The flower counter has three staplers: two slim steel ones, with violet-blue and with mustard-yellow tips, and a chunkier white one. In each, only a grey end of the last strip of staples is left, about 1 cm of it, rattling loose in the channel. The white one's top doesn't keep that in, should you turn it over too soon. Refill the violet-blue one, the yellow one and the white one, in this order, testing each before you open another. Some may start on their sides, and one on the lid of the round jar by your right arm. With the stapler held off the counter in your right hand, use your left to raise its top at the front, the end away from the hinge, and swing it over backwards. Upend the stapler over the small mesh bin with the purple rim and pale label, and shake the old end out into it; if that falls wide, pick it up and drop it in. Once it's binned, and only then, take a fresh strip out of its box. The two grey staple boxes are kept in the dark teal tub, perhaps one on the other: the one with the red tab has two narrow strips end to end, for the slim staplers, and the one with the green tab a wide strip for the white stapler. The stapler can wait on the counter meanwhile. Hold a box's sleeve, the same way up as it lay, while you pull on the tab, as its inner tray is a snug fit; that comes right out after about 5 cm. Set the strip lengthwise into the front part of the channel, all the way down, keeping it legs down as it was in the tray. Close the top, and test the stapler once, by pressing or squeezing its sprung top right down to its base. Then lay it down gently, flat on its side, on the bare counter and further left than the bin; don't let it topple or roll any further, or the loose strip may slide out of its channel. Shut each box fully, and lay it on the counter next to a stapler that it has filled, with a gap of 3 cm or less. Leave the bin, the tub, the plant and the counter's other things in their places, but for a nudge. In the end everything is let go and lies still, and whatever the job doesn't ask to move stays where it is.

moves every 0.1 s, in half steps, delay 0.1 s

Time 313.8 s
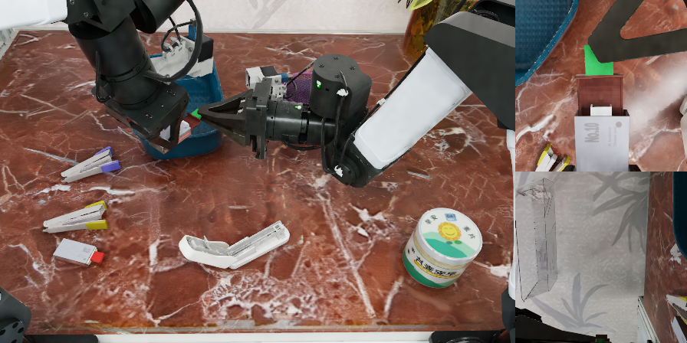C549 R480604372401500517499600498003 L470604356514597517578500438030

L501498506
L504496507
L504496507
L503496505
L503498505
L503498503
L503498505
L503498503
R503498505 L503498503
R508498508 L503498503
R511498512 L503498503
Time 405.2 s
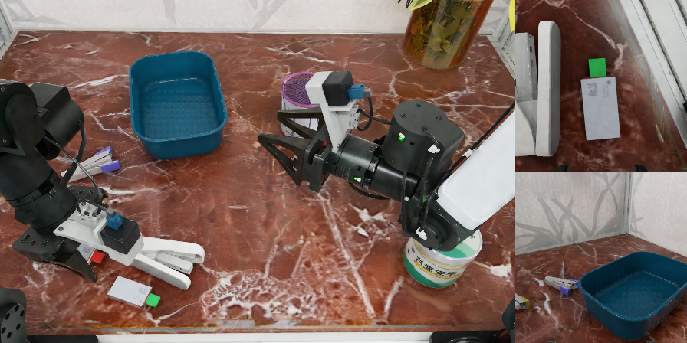C549 R505602363413501549549501587050 L452628322535592483460498408038

L492474510
L492480510
L494486508
L496490509
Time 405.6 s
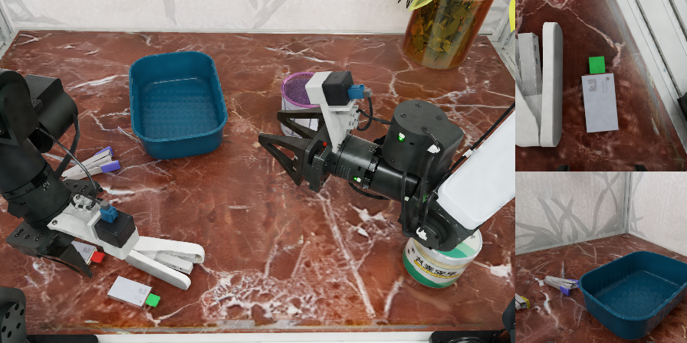C549 R505602363413501548549501587050 L451626322535592482460497408038

L497490511
L497490511
L497490513
L497494511
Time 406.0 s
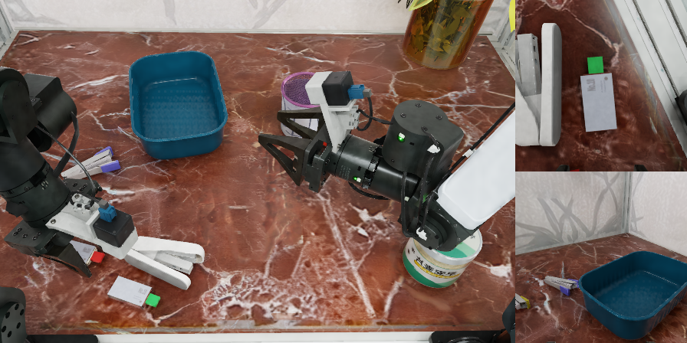C549 R505602363413501548549501587050 L451625323535592482459498409038

L495498505
L496500501
hold
hold
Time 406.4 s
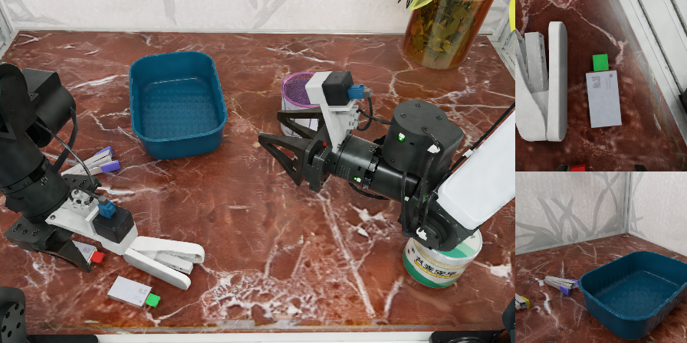C549 R505602363413501548549501587050 L451624324535592483459499409038

hold
hold
hold
hold
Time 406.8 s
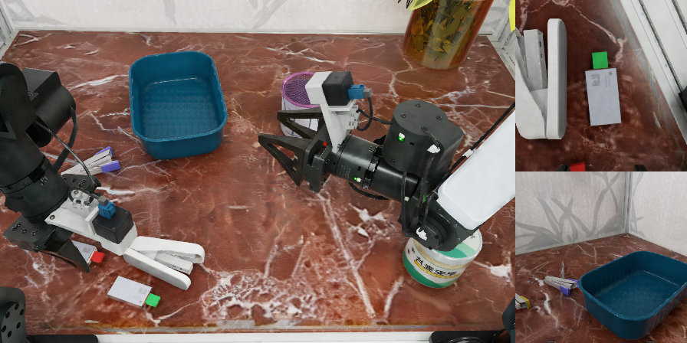C549 R505602363413501548549501587050 L450624324534593483459499409038

hold
hold
hold
hold
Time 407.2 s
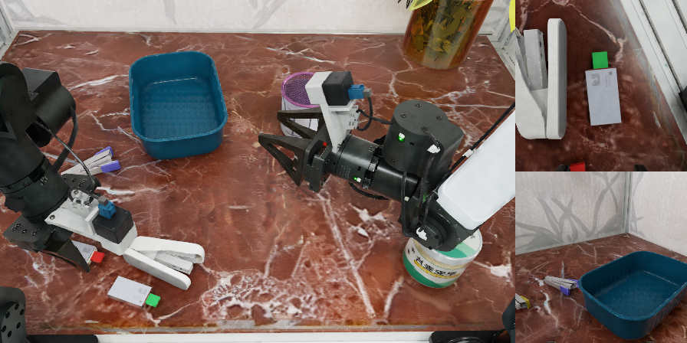C549 R505602363413501548549501587050 L450624324534593483459499409038

hold
hold
hold
hold
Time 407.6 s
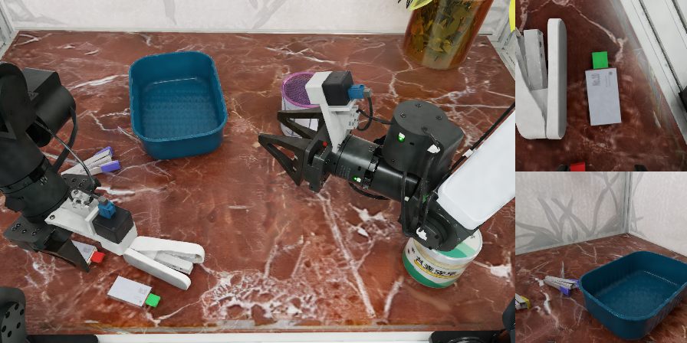C549 R505602363413501548549501587050 L450624324534593483459499409038

hold
hold
hold
hold
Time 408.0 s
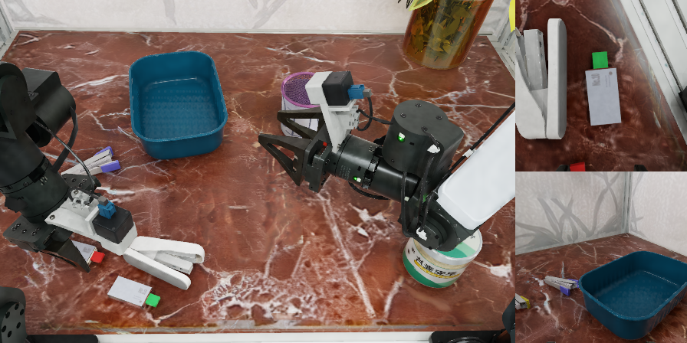C549 R505602363413501548549501587050 L450624324534593483459499409038

done
